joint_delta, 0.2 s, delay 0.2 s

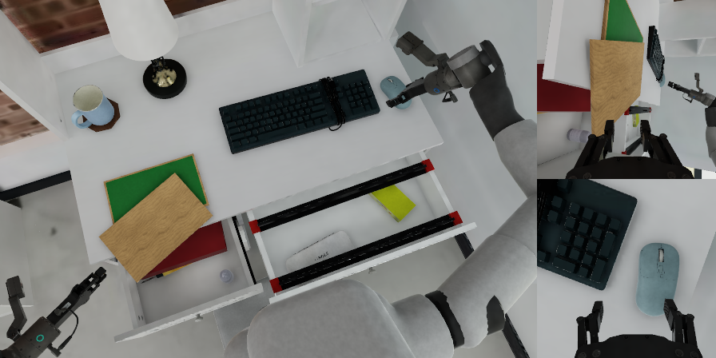R joints 73 68 -79 -67 51 53 38, 509 -488 69, 36 13 -92, 34 -94 0, 72. L joints -33 96 87 -83 -122 29 -62, 315 392 66, 55 -77 -32, 7 -34 94, 31. Camera 105 44 1028, 30 -11 -95, -34 -94 0

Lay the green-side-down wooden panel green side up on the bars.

R499438516591525543452501 L522416525591506480422499
